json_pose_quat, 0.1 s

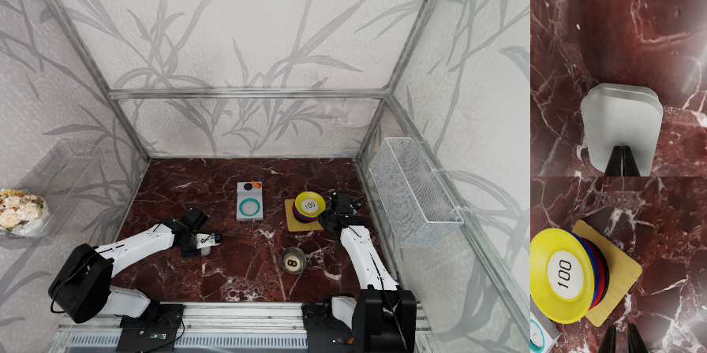R 296 -311 121, 48 0 -88, -72 -58 -39, 12. L 229 200 39, 18 6 -98, -96 -20 -19, 0. Camera -107 -85 905, 63 1 -78, 1 -100 -1
{"right": {"position": [0.296, -0.311, 0.121], "rotation": [0.112, -0.860, 0.447, -0.221], "gripper": 0.012}, "left": {"position": [0.229, 0.200, 0.039], "rotation": [0.083, -0.774, 0.626, -0.052], "gripper": 0.000}}

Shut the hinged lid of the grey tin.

{"right": {"rotation": [0.111, -0.860, 0.447, -0.221]}, "left": {"position": [0.222, 0.199, 0.031], "rotation": [0.068, -0.772, 0.630, -0.047]}}
